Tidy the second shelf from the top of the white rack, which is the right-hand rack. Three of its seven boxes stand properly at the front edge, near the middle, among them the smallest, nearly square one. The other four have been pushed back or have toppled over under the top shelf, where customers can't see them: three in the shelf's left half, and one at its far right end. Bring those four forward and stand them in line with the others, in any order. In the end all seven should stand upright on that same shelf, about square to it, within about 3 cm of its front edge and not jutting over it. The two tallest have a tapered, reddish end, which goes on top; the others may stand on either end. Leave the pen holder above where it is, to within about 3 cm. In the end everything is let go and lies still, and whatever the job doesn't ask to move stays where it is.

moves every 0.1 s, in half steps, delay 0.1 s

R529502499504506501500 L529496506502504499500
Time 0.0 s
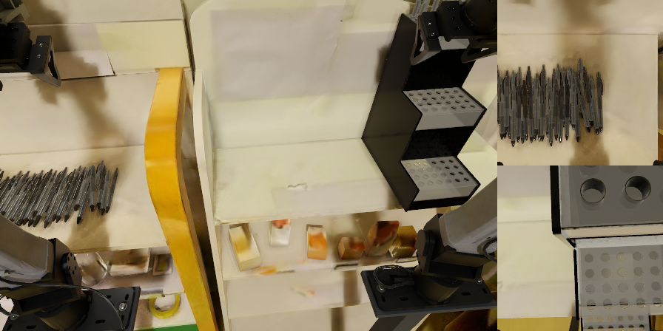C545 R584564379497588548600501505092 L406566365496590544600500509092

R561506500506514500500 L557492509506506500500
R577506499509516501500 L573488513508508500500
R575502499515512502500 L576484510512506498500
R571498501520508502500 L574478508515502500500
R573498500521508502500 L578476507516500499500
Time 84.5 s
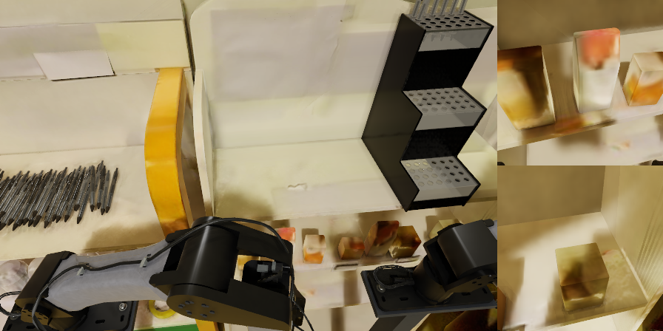C545 R642675350513542590599500486092 L512675328513537592599500486091

L496466493
L496466493
L496466493
L496466493
L496466493
L496466493
L496466493
L496466493
L498470492
L496480495
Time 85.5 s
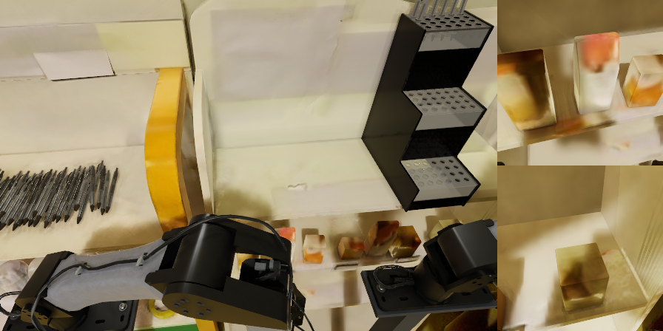C545 R642675350513542590599500486092 L511673327513537592599500486091

L494492500
L490496503
L492496502
L492496502
L494496502
L494496502
L494496502
L494496502
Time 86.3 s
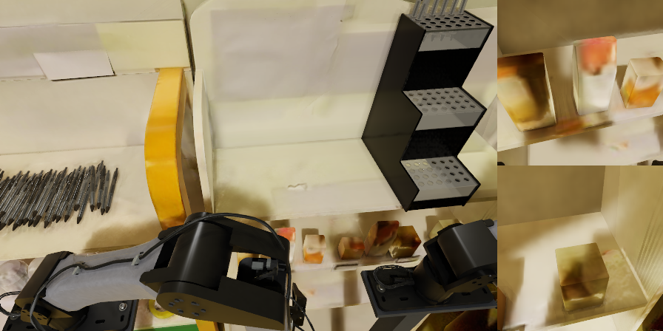C545 R642675350513542590599500486092 L512671326513537592599500486091

L494496502
L497496503
L499496503
L501496502
L501496502
L501496502
L501496502
hold
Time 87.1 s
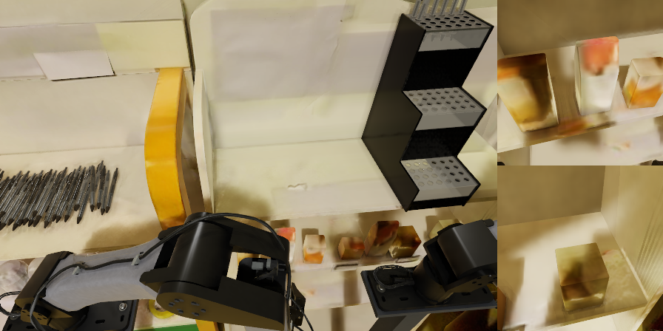C545 R642675350513542590599500486092 L511671326513537592599501486091

hold
hold
hold
hold
hold
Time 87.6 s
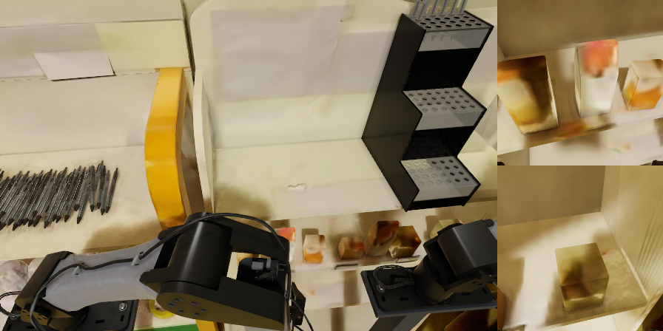C545 R642675350513542590599500486092 L511671327513536593599501486091

hold
hold
hold
hold
hold
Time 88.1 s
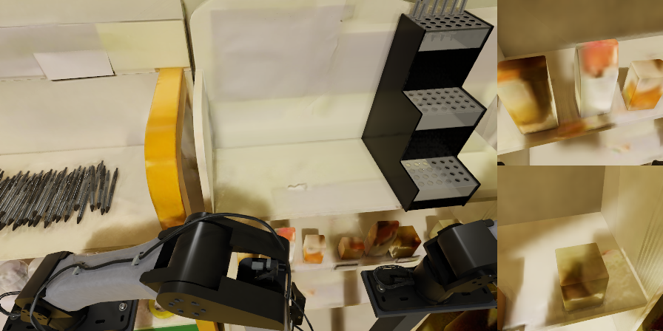C545 R642675350513542590599500486092 L511671327513536593599501486091

done
